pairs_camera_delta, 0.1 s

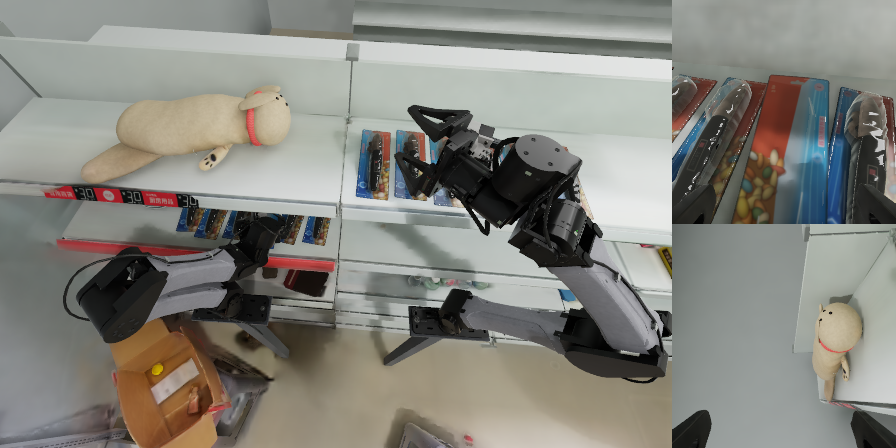R 119 -142 476, -64 -66 38, -4 53 85, 91. L -220 -16 897, -11 -54 83, 99 -7 9, 89. Camera 842, 1 -51 -86

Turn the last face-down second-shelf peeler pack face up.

R: position x=+0 y=+0 z=+0 grip=+1 | L: position x=-3 y=+1 z=+0 rotation rx=+0.1 ry=-0.6 rz=-0.7 grip=+1
